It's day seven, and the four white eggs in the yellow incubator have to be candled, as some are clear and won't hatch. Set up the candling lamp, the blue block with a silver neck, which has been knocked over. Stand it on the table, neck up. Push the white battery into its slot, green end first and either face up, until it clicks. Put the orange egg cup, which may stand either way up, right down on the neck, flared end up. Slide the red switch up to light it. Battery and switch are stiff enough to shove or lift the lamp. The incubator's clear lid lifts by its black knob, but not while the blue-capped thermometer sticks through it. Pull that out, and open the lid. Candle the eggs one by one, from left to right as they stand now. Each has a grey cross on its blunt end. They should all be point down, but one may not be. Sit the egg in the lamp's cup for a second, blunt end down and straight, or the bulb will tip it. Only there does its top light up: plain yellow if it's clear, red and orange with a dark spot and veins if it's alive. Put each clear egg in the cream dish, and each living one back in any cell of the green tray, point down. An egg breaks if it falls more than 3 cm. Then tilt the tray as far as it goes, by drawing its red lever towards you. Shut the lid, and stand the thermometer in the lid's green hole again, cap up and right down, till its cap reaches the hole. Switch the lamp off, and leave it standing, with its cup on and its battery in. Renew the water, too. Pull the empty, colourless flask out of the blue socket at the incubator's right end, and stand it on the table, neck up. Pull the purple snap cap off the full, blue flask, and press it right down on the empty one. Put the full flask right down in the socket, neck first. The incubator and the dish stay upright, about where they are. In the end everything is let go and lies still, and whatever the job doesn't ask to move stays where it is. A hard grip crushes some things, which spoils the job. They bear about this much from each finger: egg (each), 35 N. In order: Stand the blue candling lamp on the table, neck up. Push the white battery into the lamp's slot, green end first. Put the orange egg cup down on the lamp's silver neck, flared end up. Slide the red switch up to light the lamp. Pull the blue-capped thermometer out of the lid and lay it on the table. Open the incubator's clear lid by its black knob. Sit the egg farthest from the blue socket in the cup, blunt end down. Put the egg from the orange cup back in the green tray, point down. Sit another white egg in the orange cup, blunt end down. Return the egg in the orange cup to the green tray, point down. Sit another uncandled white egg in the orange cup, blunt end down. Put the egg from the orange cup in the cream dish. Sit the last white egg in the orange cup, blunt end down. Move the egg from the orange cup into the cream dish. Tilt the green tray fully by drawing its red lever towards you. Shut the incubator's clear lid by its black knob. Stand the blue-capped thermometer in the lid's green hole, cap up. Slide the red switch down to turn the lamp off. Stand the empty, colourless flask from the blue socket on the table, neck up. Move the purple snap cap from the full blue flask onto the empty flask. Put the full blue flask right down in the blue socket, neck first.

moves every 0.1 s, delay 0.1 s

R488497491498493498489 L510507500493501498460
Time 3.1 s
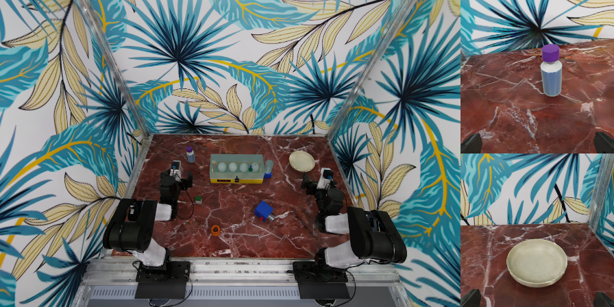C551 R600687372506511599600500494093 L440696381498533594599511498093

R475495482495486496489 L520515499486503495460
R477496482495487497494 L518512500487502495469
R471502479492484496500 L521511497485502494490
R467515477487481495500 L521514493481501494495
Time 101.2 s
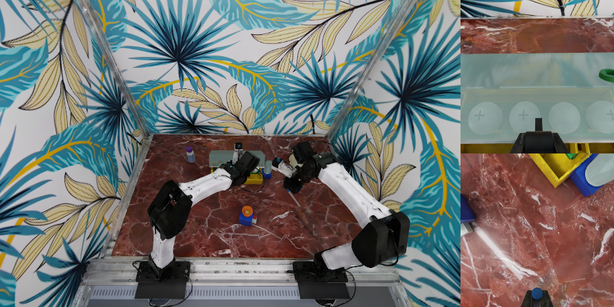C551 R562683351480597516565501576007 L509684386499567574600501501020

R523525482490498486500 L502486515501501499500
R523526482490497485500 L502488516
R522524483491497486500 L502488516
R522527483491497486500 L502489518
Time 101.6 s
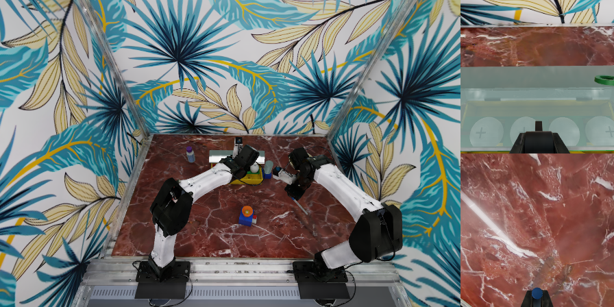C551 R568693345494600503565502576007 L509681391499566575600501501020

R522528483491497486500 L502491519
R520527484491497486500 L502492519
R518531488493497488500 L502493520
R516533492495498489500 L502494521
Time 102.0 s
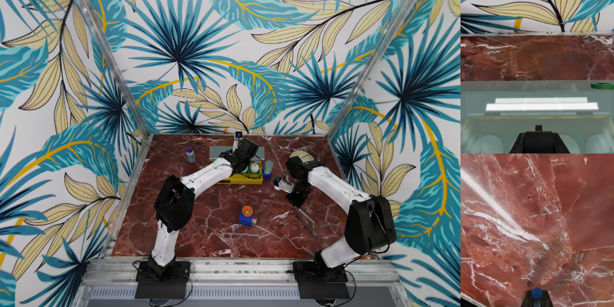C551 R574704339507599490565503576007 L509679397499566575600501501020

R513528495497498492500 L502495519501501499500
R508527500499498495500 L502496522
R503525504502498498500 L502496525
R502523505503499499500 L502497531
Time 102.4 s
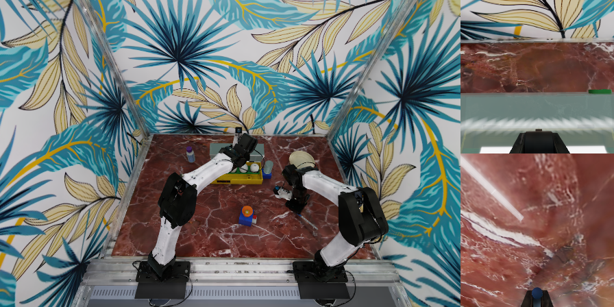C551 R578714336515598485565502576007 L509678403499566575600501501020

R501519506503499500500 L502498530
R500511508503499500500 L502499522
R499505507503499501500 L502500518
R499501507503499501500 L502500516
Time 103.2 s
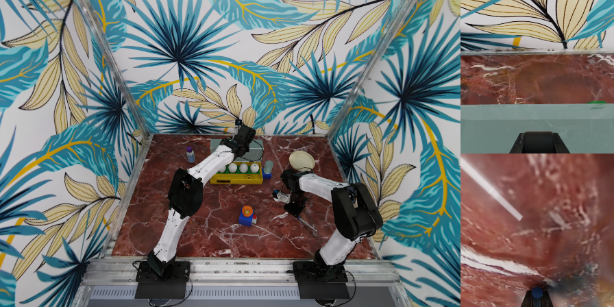C551 R578720336516597484564502576007 L509679414499566575600501501020

R499499506503499501500 L502501515
R499499506504499501500 L502500514502501498500
R499499506503499501500 L502500511502501498500
R499499506503499501500 L502499508502501498500
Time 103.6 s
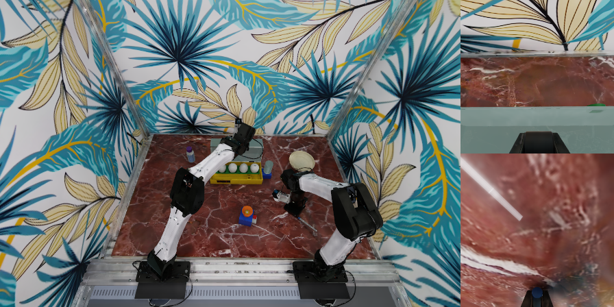C551 R578720336516597484564502576007 L509680416499566575600501501020

R499499506503499501500 L502499507502501498500
R499499506503499501500 L502499507502501498500
R499499506503499501500 L502499507502501498500
R499499506503499501500 L502499507502501498500
R499499506503499501500 L502498507
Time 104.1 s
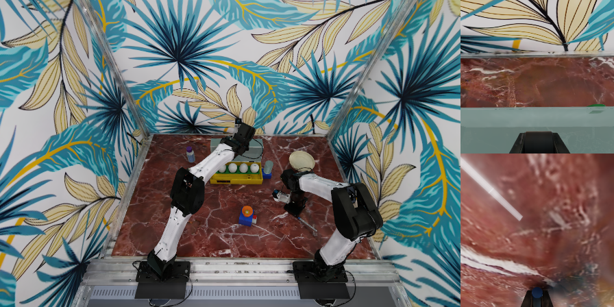C551 R578720336516597484564502576007 L509680417499566575600501501020

R499499506503499501500 L502498505
R499499506503499501500 L502498503
R499499506503499501500 L502497501
R499499506503499501500 L502497501
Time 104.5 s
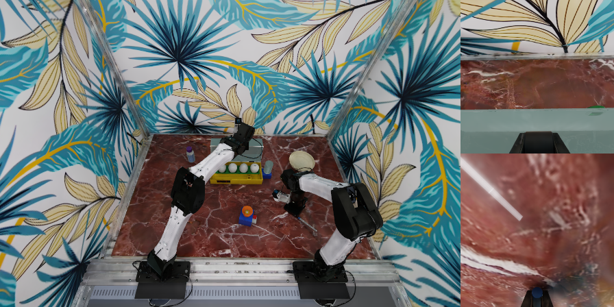C551 R578720336516597484564502576007 L509680418499566576600501500020

R499499506503499501500 L502497500
R499499506503499501500 L502497500
R499499506503499501540 L502497500501500499539
R498499506503499501540 L502497500501500499539
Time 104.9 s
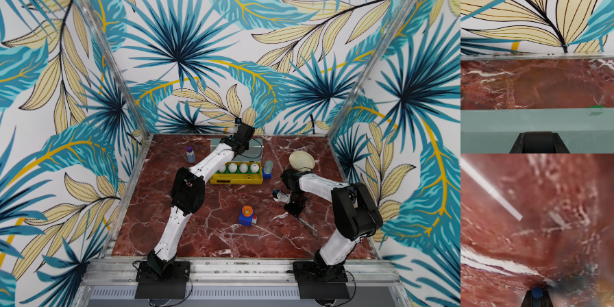C551 R578720336515598484565502576022 L510678419500563577600500500036

R499499507504499501536 L501504496498500500523
R500499505503499501513 L502519486492502503500
R500499504502499500507 L503524483490503504500
R500499503 L502524484490502504500
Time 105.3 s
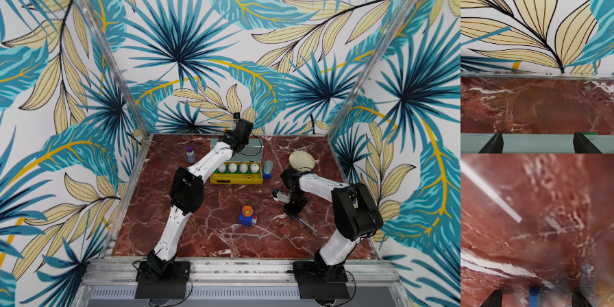C551 R578720337515598486565501576058 L509674422501558581600496502058

R500499503 L500521486491502504500
R500499503 L501515488493502502500
R499486503 L504503481495502501500
R498474503 L504490474497502500500
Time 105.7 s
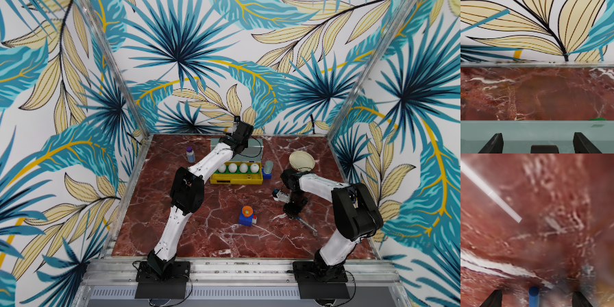C551 R578720337515598486565501576058 L508680419499564576600501501058

R491460503503504503500 L502471470499505500500
R485449502504509505500 L498456471501507499500
R477448499504516507500 L490453479502513499500
R470452494502521509500 L484459485500519501500
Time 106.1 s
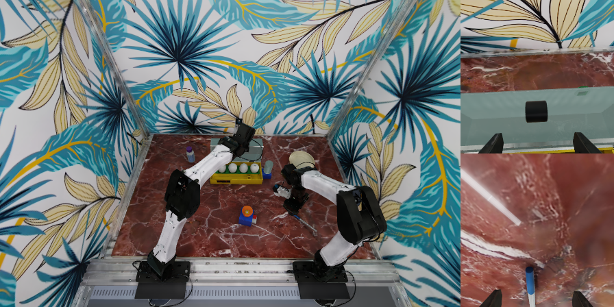C551 R575710340512599491569498572058 L509670409505565576600500494058

R467458491500524510500 L484471489499524503500
R466460490499527511500 L483479493498526505500
R465459491499528512500 L485488492497528505500
R464457492499528513500 L490491490497530505500
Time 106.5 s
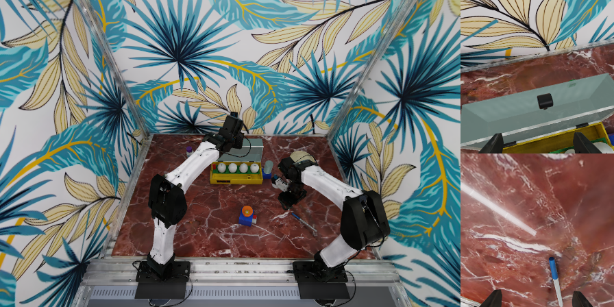C551 R566701340502600491584503554058 L503661405520567572596501473058

R463456492498528513500 L491496488497530505500
R462456492497528513500 L491499487498531504500
R462456492495528513500 L491505487498531504500
R463456492494528513500 L491509487498531504500
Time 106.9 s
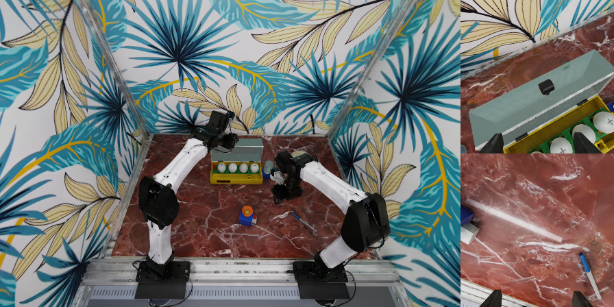C551 R555691340489599492594513531058 L498660402534571562586503449058

R464456491492528513500 L491514487499531503500
R463458491491527513500 L491518486499532503500
R463459491488527513500 L491525485499532502500
R463461491487526512500 L491527486499532502500
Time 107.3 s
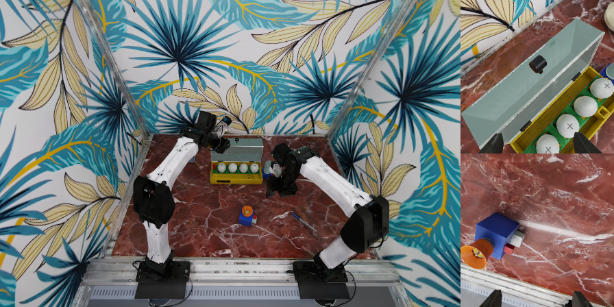C551 R544680340475597493597525505058 L493666399546574548569504428058

R463461492485525512500 L492536486498532502500
R464461491485524512500 L492542487498531502500
R474470491488518509500 L496540491497524501500
R476471490487517508500 L496549491495523501500
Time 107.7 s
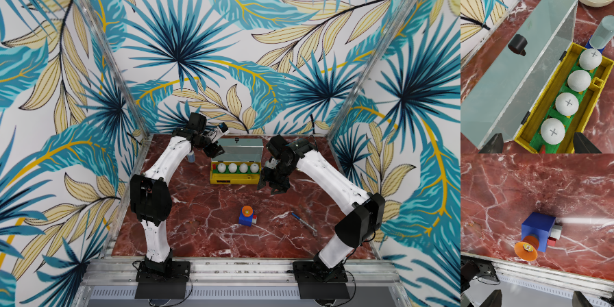C551 R534671340463593490592534480058 L489673395555576535548505413058

R475470490486516508500 L495550491496523501500
R476471492488514508500 L494546492496520501500
R476470492488513508500 L492549492496520501500
R478472491488512507500 L493547492496519500500
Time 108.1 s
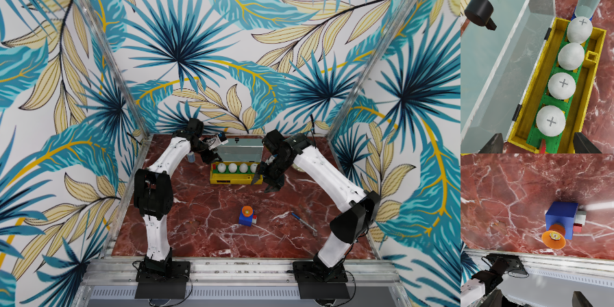C551 R527665340457589487586537464058 L487684393558578523532504405058

R478473492488511507500 L494545492496518500500
R482477491489509506500 L494541492496515499500
R484478490490508505500 L497529494496511498500
R486478491491507505500 L499519495496507497500
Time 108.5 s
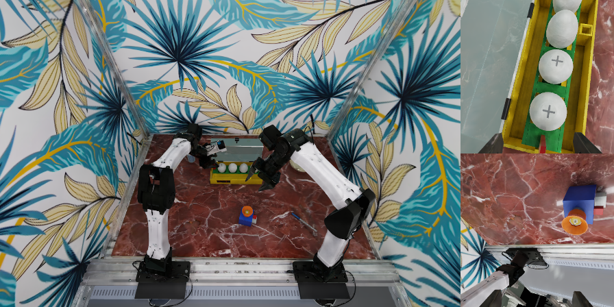C551 R522660340451586484579536451058 L485694391558580514518504402058

R486479492492506505500 L500513497496505497500
R488481492493505505500 L500512498496503497500
R490483492493504504500 L500512499496502497500
R490484492494504504500 L500511500496501497500
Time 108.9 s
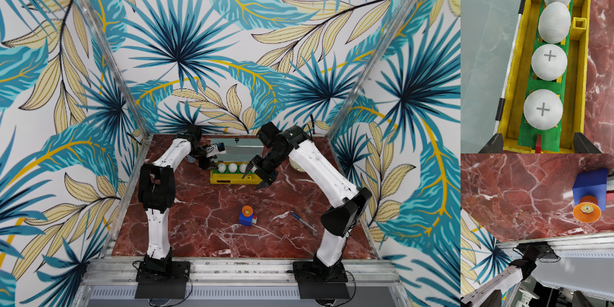C551 R519657340448584482575535444058 L485695390559580512515503401058

R490483492494503504500 L500509500497501498500
R491484492495503504500 L500504501
R493485492496502504500 L501498501
R495488492497501503500 L501496502
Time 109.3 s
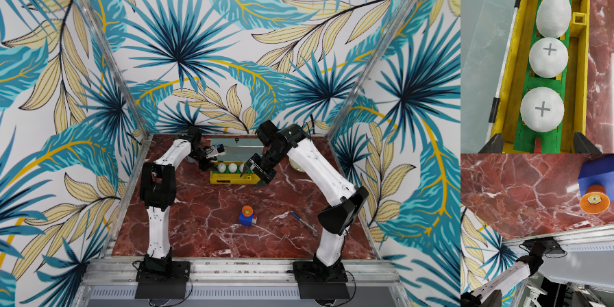C551 R516655340446582481572534439058 L485697390560579509514501401058

R496489493498499503500 L500498501
R496489493499499503500
R497490493499498503500
R497490493499498503500
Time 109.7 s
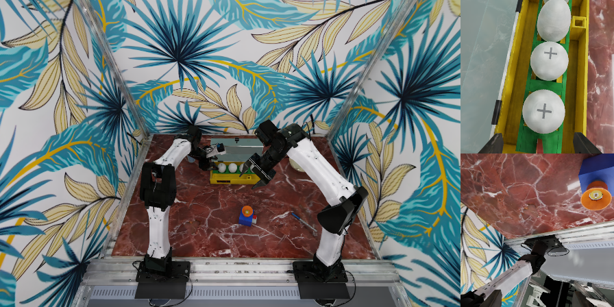C551 R516654339446582481571533438058 L486697391561579510514501401058

R498491494500499503500
R499494496
R500497497
R501498498
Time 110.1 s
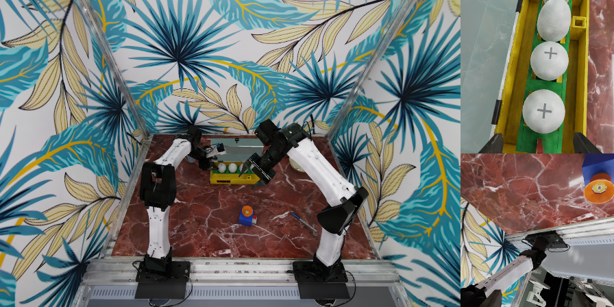C551 R515653338444580480571534439058 L485697391561579510514501401058

R501498499
R501498499
R501498499
R501498499
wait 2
